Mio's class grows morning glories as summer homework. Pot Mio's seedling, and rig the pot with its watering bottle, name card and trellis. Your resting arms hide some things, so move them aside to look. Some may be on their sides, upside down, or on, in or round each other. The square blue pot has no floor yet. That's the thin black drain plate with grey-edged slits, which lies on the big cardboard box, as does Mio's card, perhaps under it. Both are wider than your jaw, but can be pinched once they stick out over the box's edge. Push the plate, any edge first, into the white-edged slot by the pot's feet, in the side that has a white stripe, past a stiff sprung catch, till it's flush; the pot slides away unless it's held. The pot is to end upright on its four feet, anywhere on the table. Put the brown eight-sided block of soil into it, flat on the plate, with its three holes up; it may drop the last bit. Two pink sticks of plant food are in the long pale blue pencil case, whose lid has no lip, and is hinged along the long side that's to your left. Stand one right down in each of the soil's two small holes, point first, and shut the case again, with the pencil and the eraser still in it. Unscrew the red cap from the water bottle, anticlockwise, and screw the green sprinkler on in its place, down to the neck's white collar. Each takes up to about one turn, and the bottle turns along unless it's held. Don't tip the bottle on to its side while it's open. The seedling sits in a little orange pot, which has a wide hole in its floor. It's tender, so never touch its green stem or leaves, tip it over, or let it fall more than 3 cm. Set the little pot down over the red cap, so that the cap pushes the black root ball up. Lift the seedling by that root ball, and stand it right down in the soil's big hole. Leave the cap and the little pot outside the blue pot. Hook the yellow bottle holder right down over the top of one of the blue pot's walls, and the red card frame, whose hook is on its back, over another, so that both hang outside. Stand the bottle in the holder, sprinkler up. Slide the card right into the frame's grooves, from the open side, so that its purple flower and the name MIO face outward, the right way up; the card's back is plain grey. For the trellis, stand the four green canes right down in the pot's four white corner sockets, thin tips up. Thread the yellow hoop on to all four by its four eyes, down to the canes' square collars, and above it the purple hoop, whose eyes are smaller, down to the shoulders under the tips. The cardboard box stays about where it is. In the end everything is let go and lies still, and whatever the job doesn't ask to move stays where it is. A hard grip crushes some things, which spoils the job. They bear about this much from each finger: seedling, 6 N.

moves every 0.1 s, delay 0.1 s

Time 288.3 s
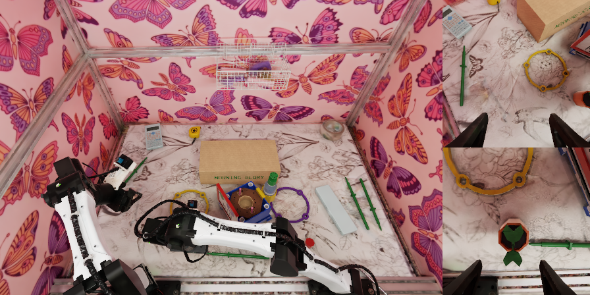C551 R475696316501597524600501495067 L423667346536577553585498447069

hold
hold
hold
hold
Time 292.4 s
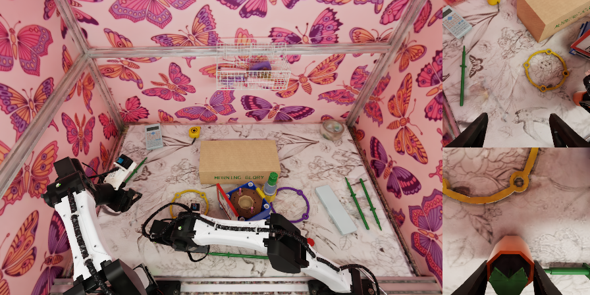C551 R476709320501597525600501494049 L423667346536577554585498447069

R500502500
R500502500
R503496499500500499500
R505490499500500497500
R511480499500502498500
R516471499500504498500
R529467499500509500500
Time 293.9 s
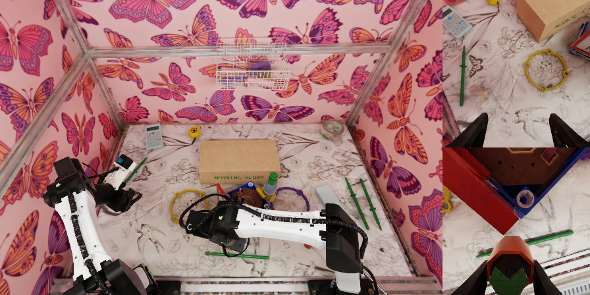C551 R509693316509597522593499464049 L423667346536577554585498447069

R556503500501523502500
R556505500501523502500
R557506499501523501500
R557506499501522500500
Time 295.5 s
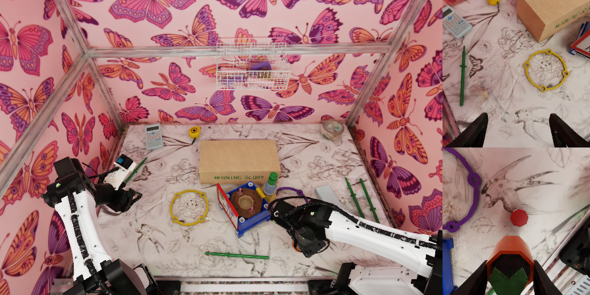C551 R564697313518597515551504414049 L423667346536577554585498447069

R508502496498501495500
R508501497498501496500
R506501498498501497500
R504501499499500497500
R502501500
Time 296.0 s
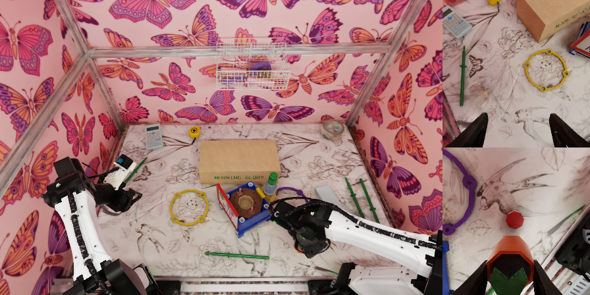C551 R566697312520597514551502414049 L423667346536577554585498447069

R501501500
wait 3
R505501504
R509502508
R516503513
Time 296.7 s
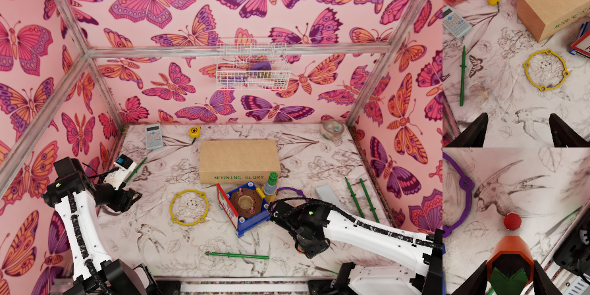C551 R567698312522597512550500413049 L423667346536577554585498447069

R519503518503499501500
R517503518503497502500
R513502516503496502500
R506501511502495502500
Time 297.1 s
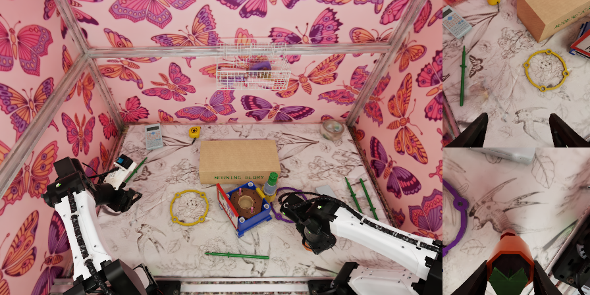C551 R574699315523597511547499412049 L423667346536577554585498447069

R501501508502495501500
R496502506502496502500
R495503506503497502500
R495505506503498502500
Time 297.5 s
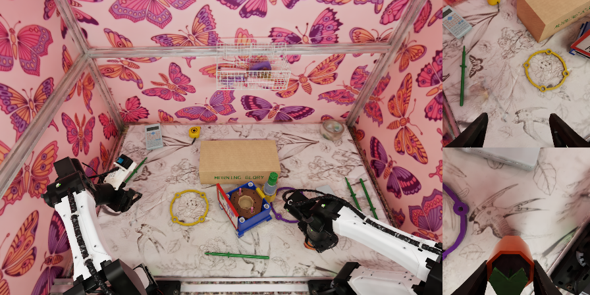C551 R576700316523597511549498413049 L423667346536577554585498447069

R495505506503498502500
R495506506503498502500
R495507507503498502500
R495507506502498502500
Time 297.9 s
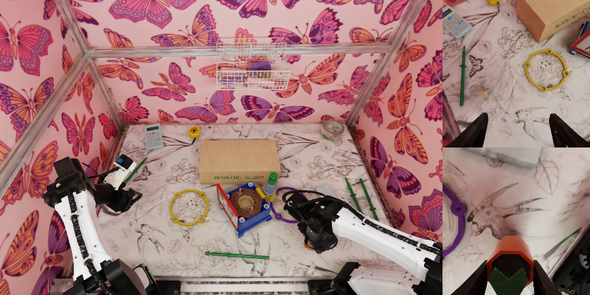C551 R576702316523597511549499413049 L423667346536577554585498447069

R496506506502498502500
R496506505
R496507504501498501500
R496507504
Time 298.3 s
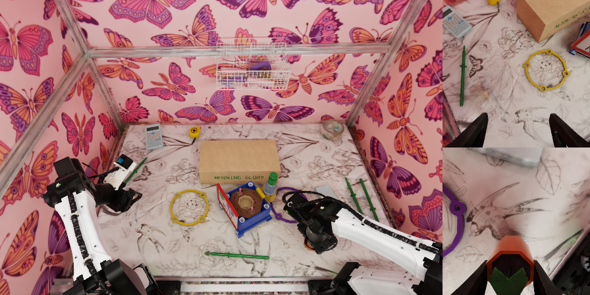C551 R576702316523597512550499413049 L423667346536577554585498447069

R496507504
R496506504
R496506504
R496506504
R496506504
R496506504
R496506504
R497506505
R497506505
R496506504
R496506504
R496506504
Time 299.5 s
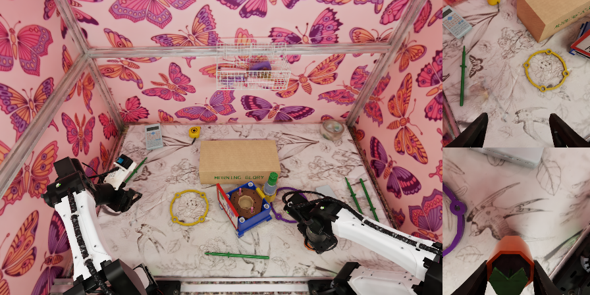C551 R576702316523597512551499414049 L423667346536577554585498447069

R497503503
R498500502
R499494501500500500500
R500488500
R497481496
R493473494499500500500
R481476492501500501500
R472483490502501503500
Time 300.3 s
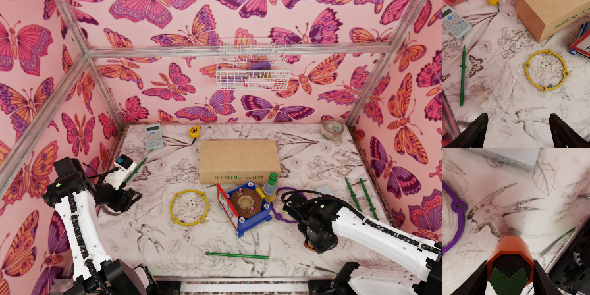C551 R575700315524597510551497414049 L423667346536577554585498447069

R472496490502502503500
R475504494502504504500
R483502497502505504500
R489499499501504504500
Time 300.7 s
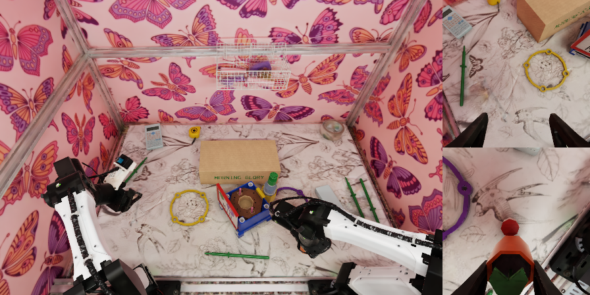C551 R568698312524596513553498415049 L423667346536577554585498447069

R494497499500503504500
R495497499500502503500
R495497499500501503500
R495497499500501503500
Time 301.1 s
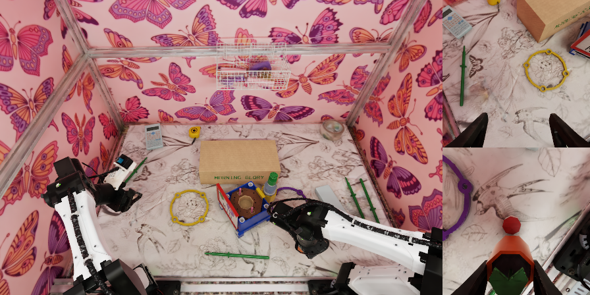C551 R567699312524596513551499414049 L423667346536577554585498447069

R495497499500501503500
R495497499500501503500
R495497499500501503500
R495497500
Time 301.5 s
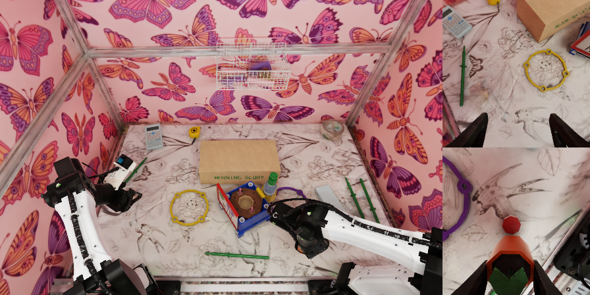C551 R567699312524596513551499414049 L423667346536577554585498447069

R496497500
R496497501
R497497501
R499498501
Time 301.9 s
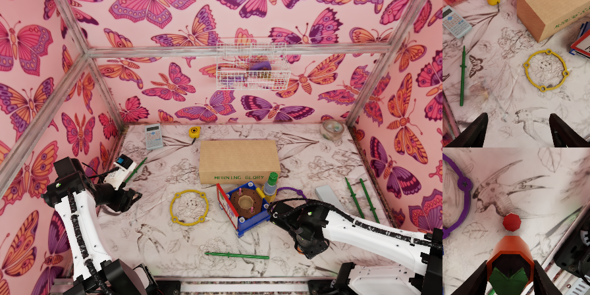C551 R566698312522597513550500413049 L423667346536577554585498447069

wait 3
R505501504
R510502508
R517503513
R523505516501499499500
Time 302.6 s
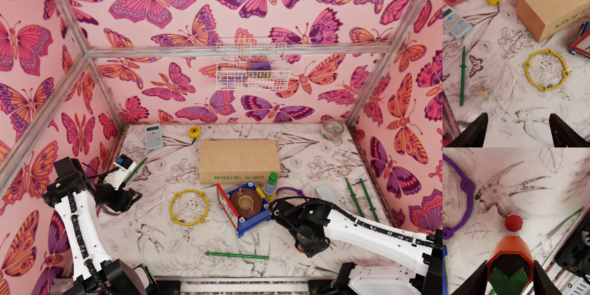C551 R567698313521597513549501413049 L423667346536577554585498447069

R524507513500497498500
R522509509500496497500
R515508506500495497500
R510507503500496497500
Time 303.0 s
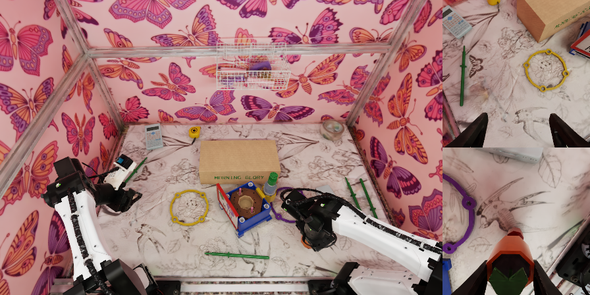C551 R573698316520597513548502412049 L423667346536577554585498447069

R506507502500496497500
R505509502500497497500
R505511501501498498500
R505512501
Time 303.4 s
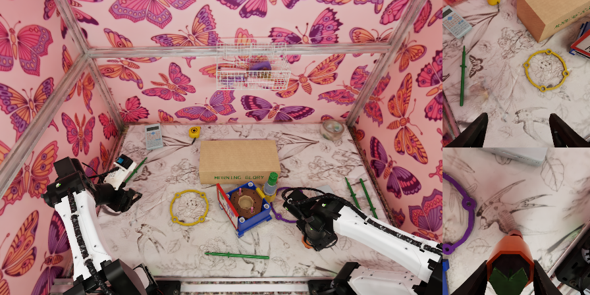C551 R573699317519597513550501413049 L423667346536577554585498447069

R504512502
R503512503
R504512502
R505512501
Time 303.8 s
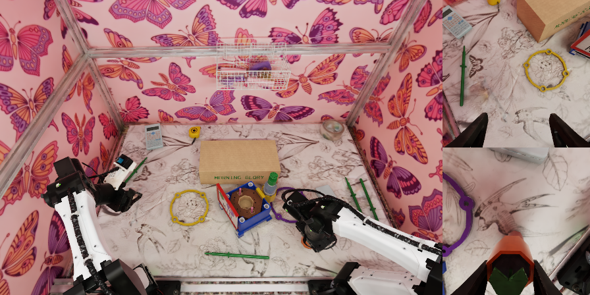C551 R573701317519597513550502414049 L423667346536577554585498447069

R506511500500499497500
R506509500499499496500
R506508500499499496500
R505507500499499497500
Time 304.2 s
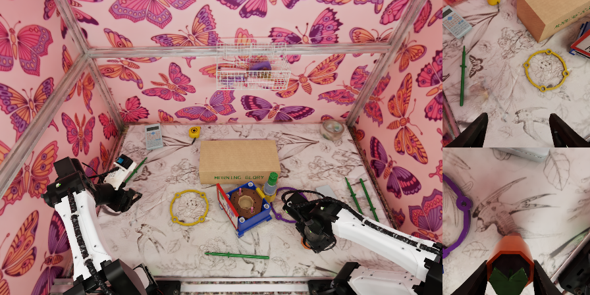C551 R573702317519597513550502414049 L423667346536577554585498447069

R505507500499499497500
R505507500499499497500
R505507500500499497500
R505507500500500497500
R505507500500500497500
R505507500500500497500
R505507500500500497500
R505507500500500497500
R505507500500500497500
R505507501
R505507501
R506504500500500497500
R507500499499500497500
R508494497499500496500
R509489496498500495500
R505481493497500495500
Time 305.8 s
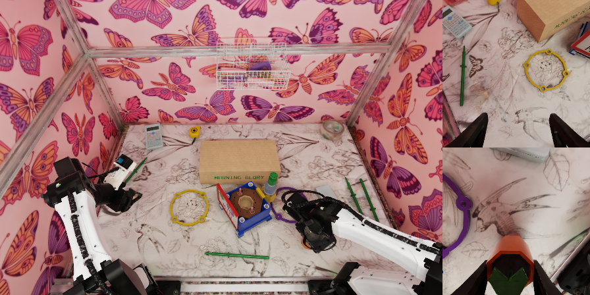C551 R574702316520597513551501414049 L423667346536577554585498447069

R499474492498500496500
R487478491500500498500
R478487487501501499500
R478499489501502500500
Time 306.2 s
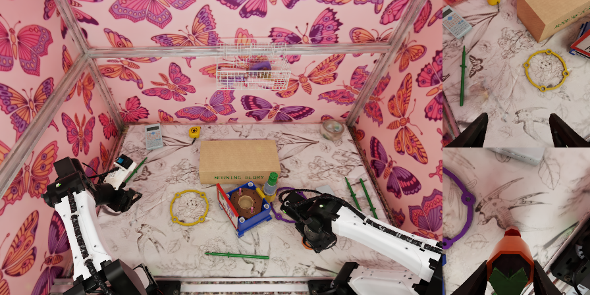C551 R571697315521597512553499415049 L423667346536577554585498447069

R480505493502504502500
R489504497502505502500
R495501498501504501500
R499500498500503500500
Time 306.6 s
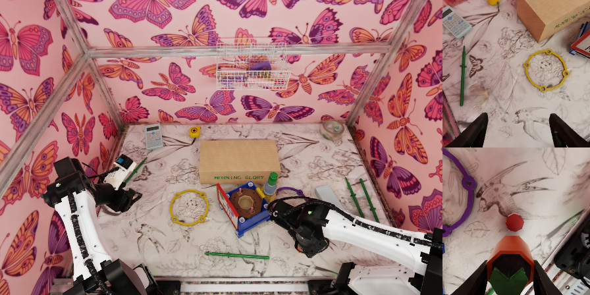C551 R566698313522597513553500415049 L423667346536577554585498447069

R501499498
R501499498
R500499498
R500499498
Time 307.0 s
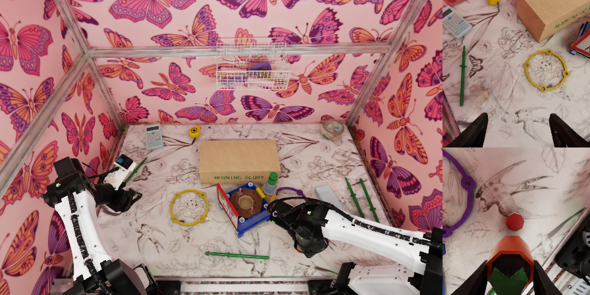C551 R566698312522597513551500414049 L423667346536577554585498447069

R501499498
R501499498
R501499498
R501499498
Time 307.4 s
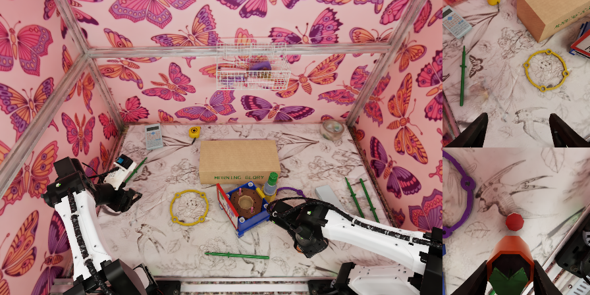C551 R566698312522597513551500414049 L423667346536577554585498447069

R500499498
hold
hold
hold
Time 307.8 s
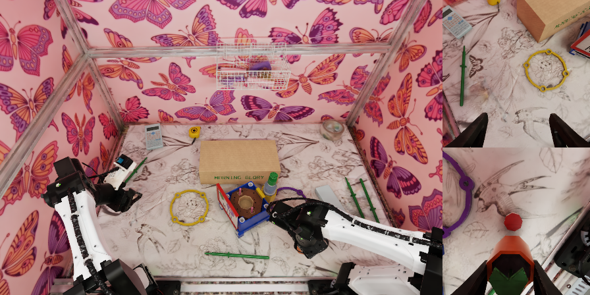C551 R566698312523597513551500414049 L423667346536577554585498447069

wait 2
R504500504
R509501508501501501500
R517502513
R522504517
R523506515
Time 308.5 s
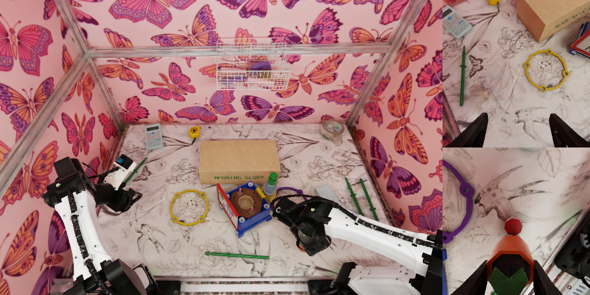C551 R569698314522597512548500412049 L423667346536577554585498447069

R520507512501496499500
R512506508501495499500
R507506505501495499500
R503507504502496499500
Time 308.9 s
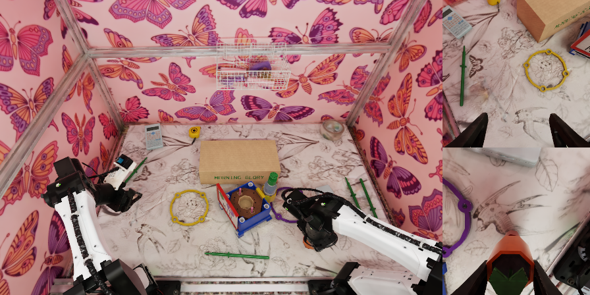C551 R574699316521597511548499412049 L423667346536577554585498447069

R502508504502497499500
R502509504
R501509504
R501511504
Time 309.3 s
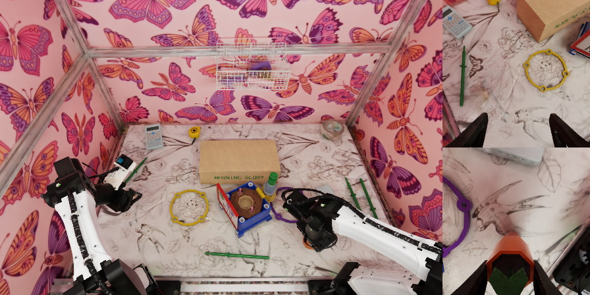C551 R574700316521597511550499413049 L423667346536577554585498447069

R502511504
R502512504
R502511504
R503510503
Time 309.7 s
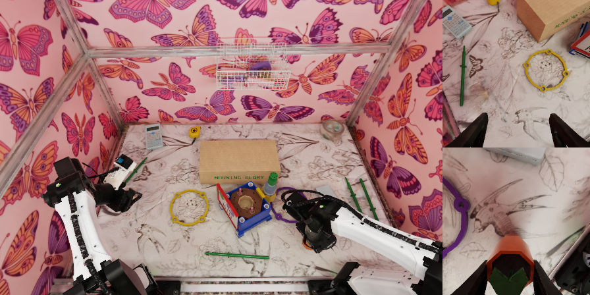C551 R574702316521597511550499413049 L423667346536577554585498447069

R504508503
R504507502
R503507502
R503507502
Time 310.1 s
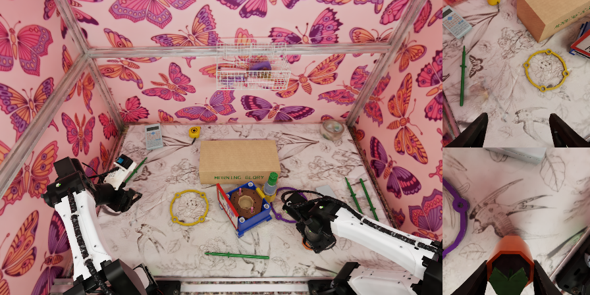C551 R574702316521597512550500413049 L423667346536577554585498447069

R503507502
R503507502
R502507502
R501507501
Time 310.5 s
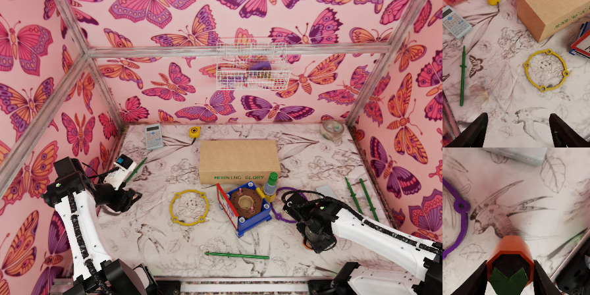C551 R575702317521597513550501414049 L423667346536577554585498447069

R500506500
R499501500
R498498501
R498497501
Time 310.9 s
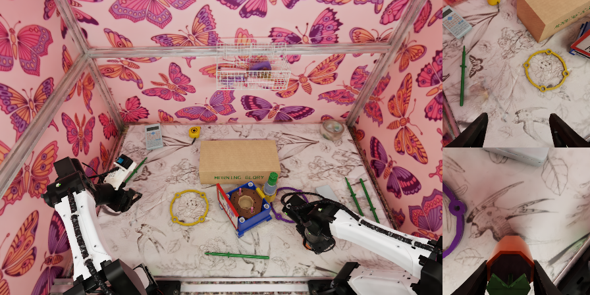C551 R575705317523597513551500414049 L423667346536577554585498447069

R499497501
R499497501
R499497501
R499497501
R499497501
R500498501
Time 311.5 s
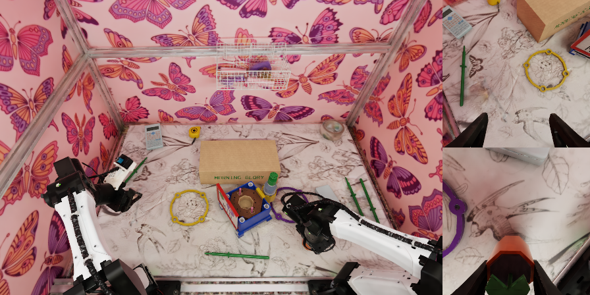C551 R575705317522597513551500414049 L423667346536577554585498447069

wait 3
R500501500
R499502501
R499506502
R499510503501501501500
R499513503
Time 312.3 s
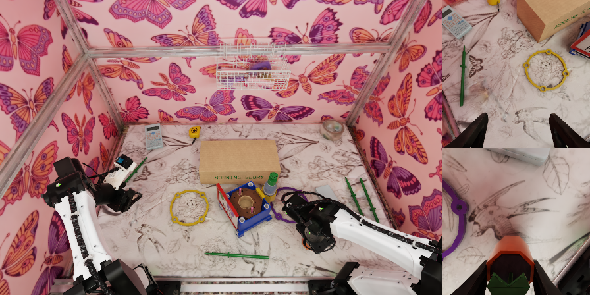C551 R575704317521597513551501414049 L423667346536577554585498447069

R499516502
R501515499499500499500
R502514497
R503510497
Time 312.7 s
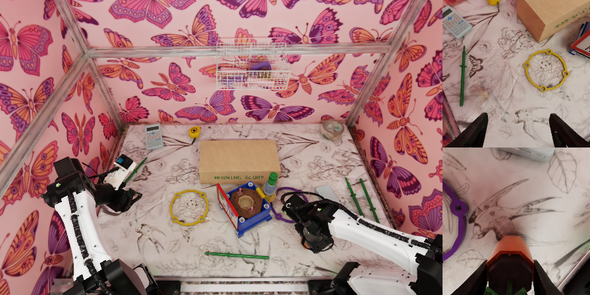C551 R574707318521597514550502414049 L423667346536577554585498447069

R503509497
R502507497
R502507497
R502507497
R502507497
